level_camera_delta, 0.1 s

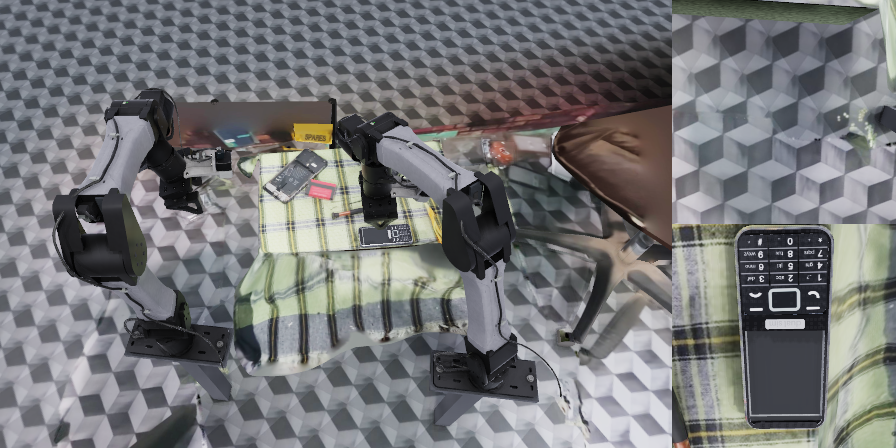R 91 901 572, 10 99 0, 8 -1 -100, 65. L -289 855 585, 27 96 3, 15 -1 -99, 70. Camera 1015, 0 86 52, 100 0 0

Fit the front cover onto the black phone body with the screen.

done
